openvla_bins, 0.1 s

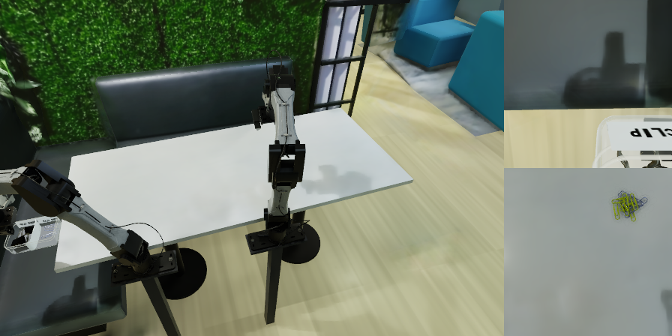R 65 -152 1133, -11 36 93, 97 -15 17, 92. L -776 205 1019, -2 61 80, 97 -19 17, 2. Camera 963, 0 -73 -68

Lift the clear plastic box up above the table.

128 128 128 128 128 128 255 145 119 135 128 127 127 0
